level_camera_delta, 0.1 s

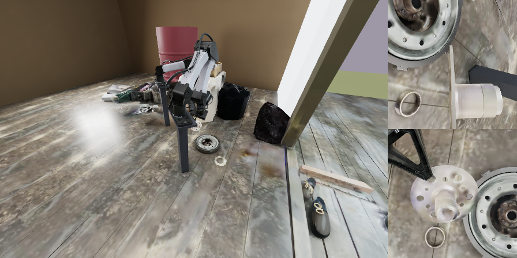R 38 504 862, -4 83 56, 93 24 -28, 55. L 9 589 973, 20 63 -75, 9 -77 -63, 4. Camera 789, 0 58 82, 100 0 0

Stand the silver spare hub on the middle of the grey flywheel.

R496504509501500500501 L513478490492503497496
